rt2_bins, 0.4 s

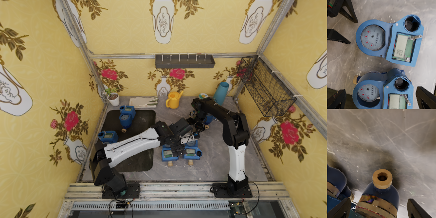R 337 -117 82, -26 33 -91, -1 -94 -34, 68. L 195 -19 206, 29 -34 -89, -96 -17 -24, 88. Camera -138 65 883, 65 1 -76, 0 -100 -1

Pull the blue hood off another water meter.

0 128 128 128 128 128 128 59 109 96 122 137 129 100 0
